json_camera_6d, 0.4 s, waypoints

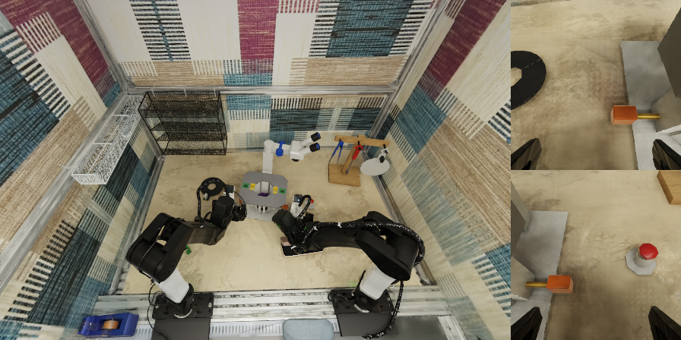R 167 182 909, 15 -27 95, 99 11 -13, 92. L -101 147 945, 15 -28 95, 98 13 -11, 93. Camera 884, -1 -63 -77
{"right": {"position": [0.167, 0.182, 0.909], "rotation": [0.066, -0.957, -0.282, 0.986, 0.106, -0.129], "gripper": 0.092}, "left": {"position": [-0.101, 0.147, 0.945], "rotation": [0.096, -0.952, -0.292, 0.984, 0.134, -0.114], "gripper": 0.093}}

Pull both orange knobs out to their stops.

{"right": {"position": [0.154, 0.181, 0.914], "rotation": [0.096, -0.952, -0.291, 0.983, 0.137, -0.125], "gripper": 0.092}, "left": {"position": [-0.101, 0.147, 0.945], "rotation": [0.096, -0.952, -0.292, 0.984, 0.135, -0.114], "gripper": 0.093}}
